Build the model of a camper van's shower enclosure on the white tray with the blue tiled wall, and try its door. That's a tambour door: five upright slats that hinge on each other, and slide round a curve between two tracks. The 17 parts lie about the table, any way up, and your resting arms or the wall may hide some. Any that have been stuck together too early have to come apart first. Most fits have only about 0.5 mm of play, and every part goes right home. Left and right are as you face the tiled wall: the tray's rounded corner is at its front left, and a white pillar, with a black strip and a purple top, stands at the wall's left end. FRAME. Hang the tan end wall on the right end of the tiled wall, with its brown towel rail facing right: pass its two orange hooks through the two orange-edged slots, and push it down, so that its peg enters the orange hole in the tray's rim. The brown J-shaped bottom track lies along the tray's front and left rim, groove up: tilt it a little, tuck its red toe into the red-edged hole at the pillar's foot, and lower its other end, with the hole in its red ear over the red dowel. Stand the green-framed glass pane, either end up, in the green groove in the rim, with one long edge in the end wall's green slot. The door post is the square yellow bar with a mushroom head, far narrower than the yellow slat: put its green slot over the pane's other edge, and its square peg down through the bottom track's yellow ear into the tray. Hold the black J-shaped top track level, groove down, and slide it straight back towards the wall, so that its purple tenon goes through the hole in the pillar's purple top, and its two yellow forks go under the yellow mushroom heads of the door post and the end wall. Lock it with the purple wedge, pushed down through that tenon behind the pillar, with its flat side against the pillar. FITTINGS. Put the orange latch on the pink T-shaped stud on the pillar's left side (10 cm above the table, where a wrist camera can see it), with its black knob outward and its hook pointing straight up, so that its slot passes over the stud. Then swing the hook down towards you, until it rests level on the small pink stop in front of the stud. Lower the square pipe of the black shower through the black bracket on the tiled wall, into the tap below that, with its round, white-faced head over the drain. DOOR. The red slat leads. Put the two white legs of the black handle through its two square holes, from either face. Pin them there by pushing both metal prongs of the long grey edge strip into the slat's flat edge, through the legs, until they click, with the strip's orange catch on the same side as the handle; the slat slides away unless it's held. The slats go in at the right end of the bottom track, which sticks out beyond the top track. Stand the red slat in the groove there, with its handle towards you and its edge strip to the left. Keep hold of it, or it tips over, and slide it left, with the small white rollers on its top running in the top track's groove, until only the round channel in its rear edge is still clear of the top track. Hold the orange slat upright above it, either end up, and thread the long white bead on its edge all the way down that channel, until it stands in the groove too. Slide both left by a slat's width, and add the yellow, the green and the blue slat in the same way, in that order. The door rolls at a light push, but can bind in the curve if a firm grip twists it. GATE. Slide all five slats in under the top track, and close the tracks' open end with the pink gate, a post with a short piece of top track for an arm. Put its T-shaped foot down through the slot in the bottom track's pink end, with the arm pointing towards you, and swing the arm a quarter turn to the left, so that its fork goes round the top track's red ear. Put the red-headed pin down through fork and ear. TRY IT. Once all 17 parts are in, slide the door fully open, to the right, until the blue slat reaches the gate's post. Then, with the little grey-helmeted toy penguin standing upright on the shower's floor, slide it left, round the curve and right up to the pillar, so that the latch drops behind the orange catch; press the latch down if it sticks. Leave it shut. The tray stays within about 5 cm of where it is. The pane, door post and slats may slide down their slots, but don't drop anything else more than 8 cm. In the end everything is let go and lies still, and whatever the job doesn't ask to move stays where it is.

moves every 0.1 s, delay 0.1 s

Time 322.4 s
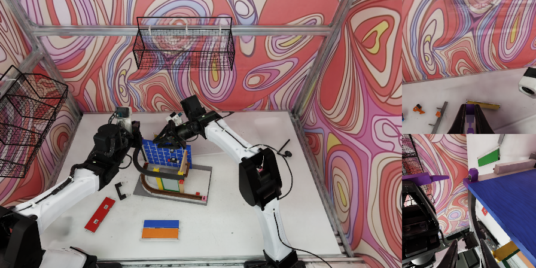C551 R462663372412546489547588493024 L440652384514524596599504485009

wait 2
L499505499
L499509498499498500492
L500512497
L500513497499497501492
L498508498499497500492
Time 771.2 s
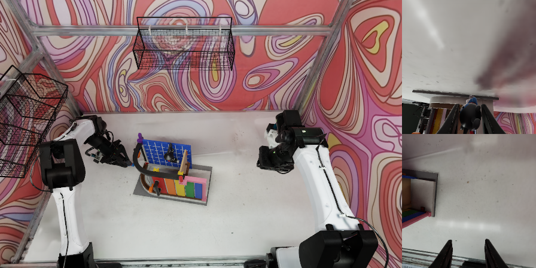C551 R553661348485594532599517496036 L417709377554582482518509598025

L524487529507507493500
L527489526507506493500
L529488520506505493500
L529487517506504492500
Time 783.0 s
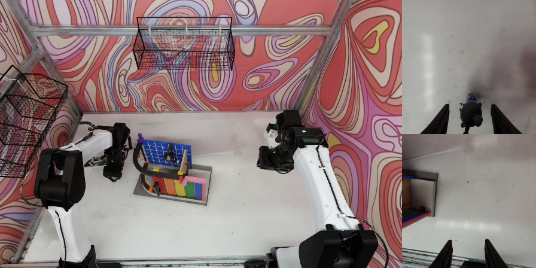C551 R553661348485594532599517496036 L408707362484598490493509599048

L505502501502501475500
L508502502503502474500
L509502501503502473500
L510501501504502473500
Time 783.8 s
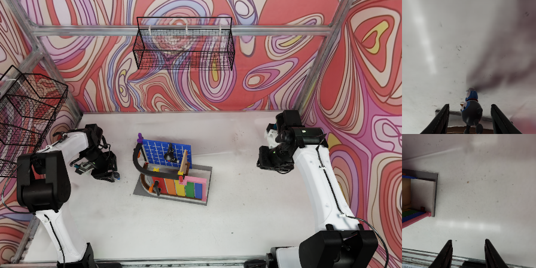C551 R553661348485594532599517496036 L408707362530595497497505600048

L510502501503502472500
L511505499501502472500
L511507498500502471500
L510506497499501477500
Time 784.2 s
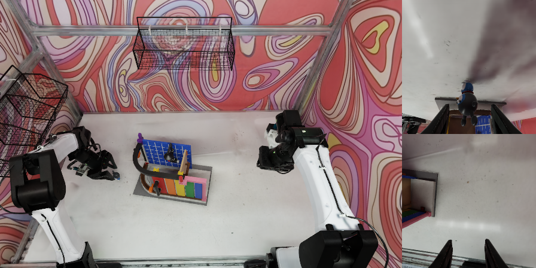C551 R553661348485594532599517496036 L408708362551586499499502600048

L509503499499501484500
L508501500500500490500
L507502500499500493500
L505503500498499494500
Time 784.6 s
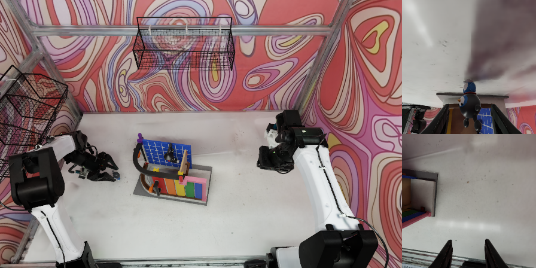C551 R553661348485594532599517496036 L409708362557582500500500600048

L504504500498499495500
L503504500497499496500
L501504500498499498500
hold
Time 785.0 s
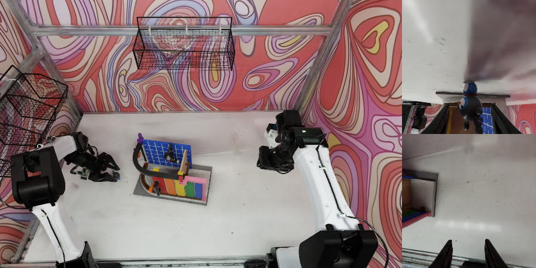C551 R553661348485594532599517496036 L410709362560580498500502600048

L499499501
L498499501
L498499501
hold
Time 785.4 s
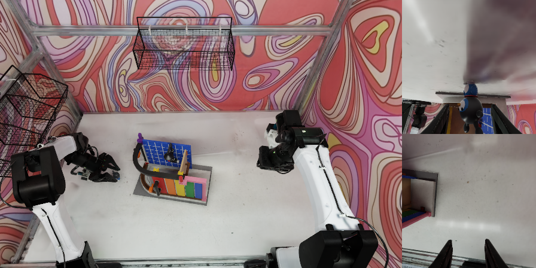C551 R553661348485594532599517496036 L410709362561580499499502600048

hold
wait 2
L500501500500500500495
L500502500500500500495
L500504500500500500495
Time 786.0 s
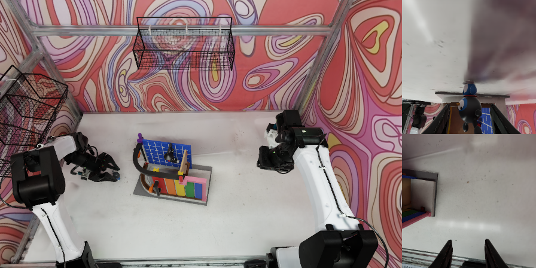C551 R553661348485594532599517496036 L410709362561580499499502600044

L500505500500500500495
L500505500500500500495
L500505500500500500495
L500505500500500500495
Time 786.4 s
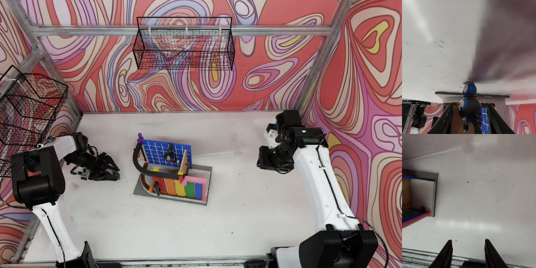C551 R553661348485594532599517496036 L410709362561580499499502600036

L500505500500500500495
L500505499500500500495
L500504499499500500495
L500503498499500500495
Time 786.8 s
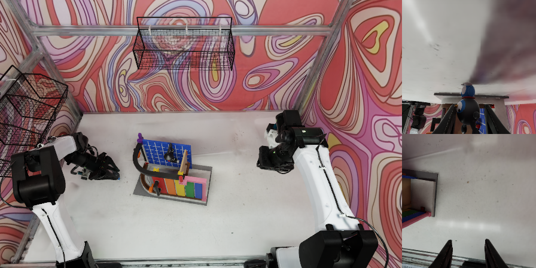C551 R553661348485594532599517496036 L410709363560580500499501600030

L500502498499500500495
L500501498500500500495
L500500499500500500495
L500500499500500500495
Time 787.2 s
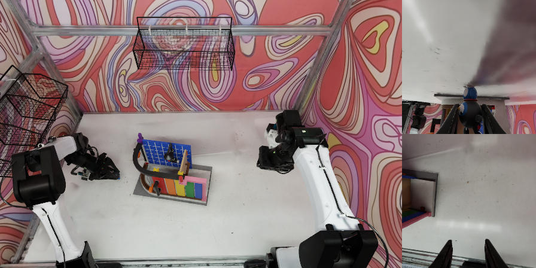C551 R553661348485594532599517496036 L410710363561579499499502600025

L500500499500500501495
L500500499500501501508
hold
hold
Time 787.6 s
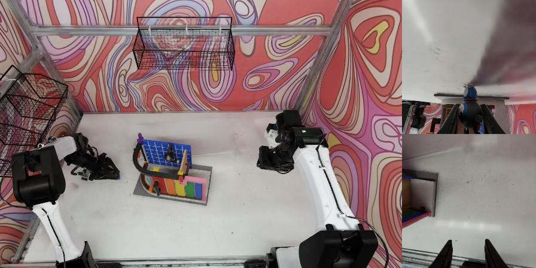C551 R553661348485594532599517496036 L410710363561579499499502600025

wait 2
L503496499
L506492499500501500500
L510488497500500500500
L514484496500499499500
L521480493500497499500
L526475494501496498500
L531474495502493497500
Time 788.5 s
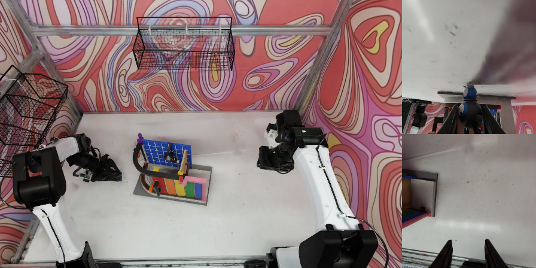C551 R553661348485594532599517496036 L415708359561579497499505600025

L534475498503491497500
L536477499503490496500
L535479502504489495500
L526481506504491495500
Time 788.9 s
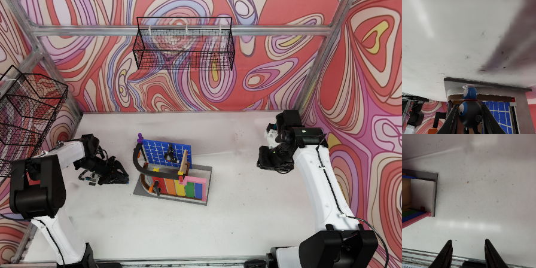C551 R553661348485594532599517496036 L425705355560580500493505600025

L522484508504492495500
L520486509504493495500
L521487507504494495500
L516486507504495495500
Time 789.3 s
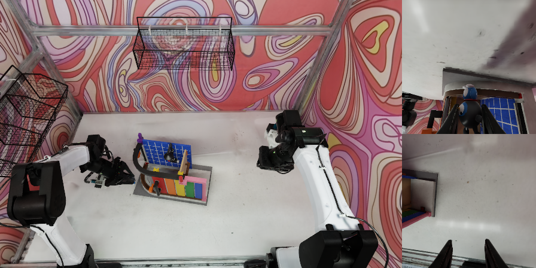C551 R553661348485594532599517496036 L430705354561580503487506599025

L515484509505496495500
L514485508505497495500
L515486507504497496500
L516486506504498496500
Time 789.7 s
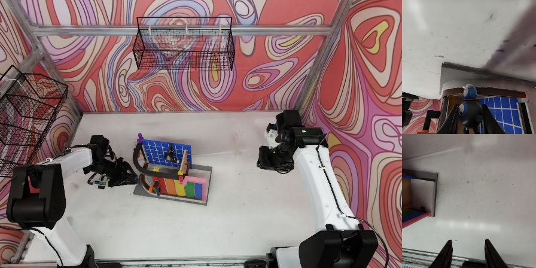C551 R553661348485594532599517496036 L433704354561579505485505599025

L516485506504498496500
L514486505504498496500
L510486506504498496500
L508486506504498496500
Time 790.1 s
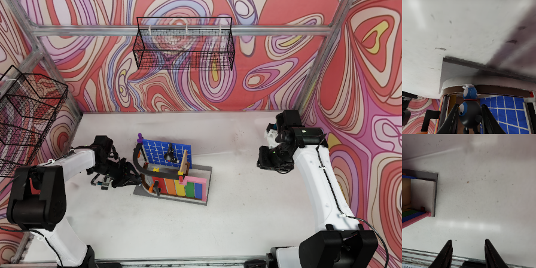C551 R553661348485594532599517496036 L435704354561579505484506598025

L507486507504499496500
L507486507505500496500
L507486507505500496500
L507486507505500496500
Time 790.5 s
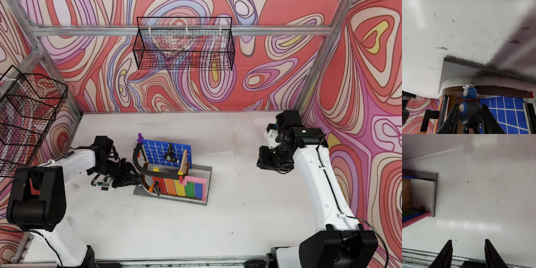C551 R553661348485594532599517496036 L435704354561579506482506598025

L507487506505500496500
L507488506504500496500
L506491505504501497500
L505494505503501497500
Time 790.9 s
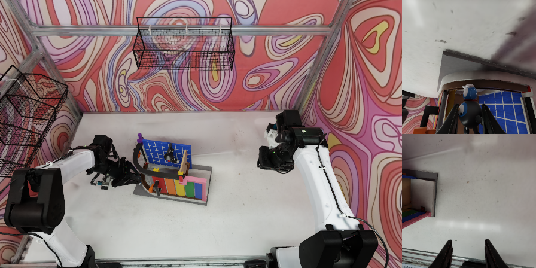C551 R553661348485594532599517496036 L437701355563577509483503598025

L501498502
L497501501
L496502500
L496502500
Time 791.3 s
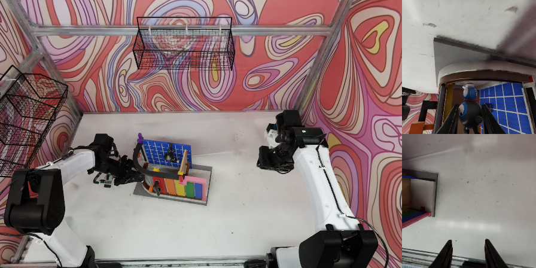C551 R553661348485594532599517496036 L438700355565576510484502599025

L497502499
L497503499
L497503498
L498503499
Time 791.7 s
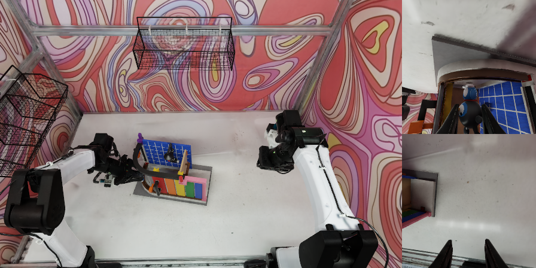C551 R553661348485594532599517496036 L438700356565576510484502599025

L498503499
L498503500
L499502500
hold
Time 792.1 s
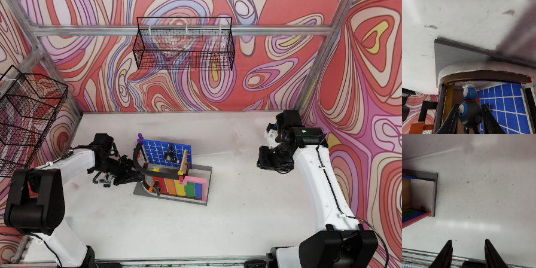C551 R553661348485594532599517496036 L438700355564577509483502599025

hold
L506502501500500499500
L512503501500500498500
L517504502
L521505502500500496500
